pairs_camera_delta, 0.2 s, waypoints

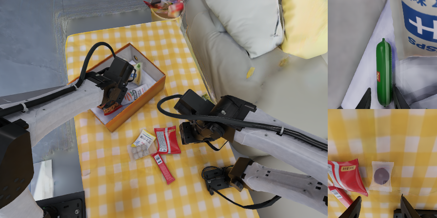R 96 95 549, -12 33 94, 98 -10 16, 57. L -216 -80 638, -32 -15 94, 85 40 35, 30. Camera 612, 9 -34 -93

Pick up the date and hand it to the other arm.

R: position x=+0 y=+4 z=+10 rotation rx=-0.4 ry=+0.3 rz=-0.1 grip=-1 | L: position x=+0 y=+0 z=+0 grip=+1
